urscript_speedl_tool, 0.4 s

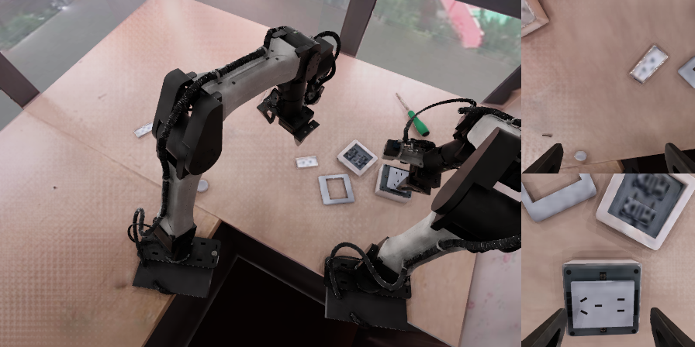R 372 665 328, -28 95 15, 33 -5 94, 76. L 61 593 417, -1 100 0, 71 1 -70, 93. Camera 733, 0 90 45, 100 0 0

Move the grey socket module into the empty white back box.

speedl(in_tool([-0.006, -0.009, 0.028, 0.10, 0.04, 0.02]), a=5) # right
rq_move(49) # right
speedl(in_tool([0.000, 0.000, 0.002, 0.00, 0.00, 0.00]), a=5) # left
rq_move(0) # left
